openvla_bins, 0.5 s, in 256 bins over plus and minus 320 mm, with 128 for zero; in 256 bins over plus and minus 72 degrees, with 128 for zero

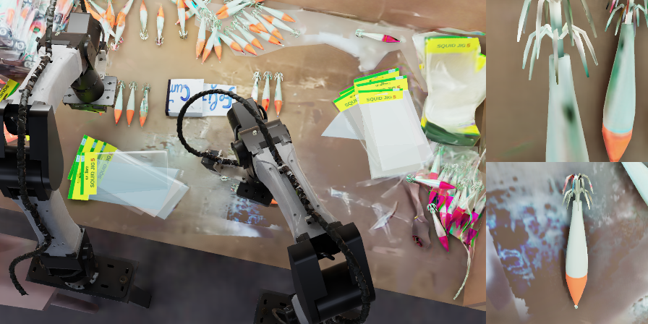R 35 53 1113, 1 34 94, 35 -88 31, 37. L -302 -114 1208, 0 33 95, 100 6 -2, 13. Camera 1168, 0 -31 -95

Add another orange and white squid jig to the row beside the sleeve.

130 135 149 128 129 129 98 128 131 136 128 128 128 21
